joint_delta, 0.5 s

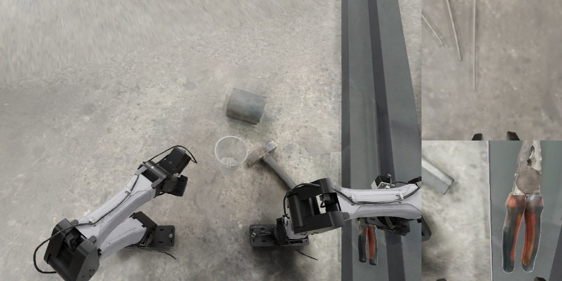R joints -88 78 76 -85 2 -72, 10 -456 193, -2 -5 -100, -26 -96 5, 64. L joints -37 58 38 -55 -4 -19, 162 129 85, 24 -8 -97, -30 -95 1, 19. Camera -123 17 952, 47 -1 -88, -1 -100 1

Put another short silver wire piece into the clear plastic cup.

R500500500500500500501 L542390415576484563501
